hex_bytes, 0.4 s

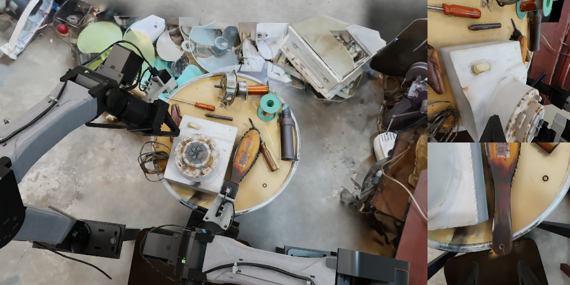R 8 756 30, 16 90 40, 92 1 -39, 45. L -90 712 220, 68 71 -18, 69 -70 -17, 0. Camera 822, 0 97 26, 100 0 0

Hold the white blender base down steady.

8048058008087F87FC7E7800800800800800800FFF
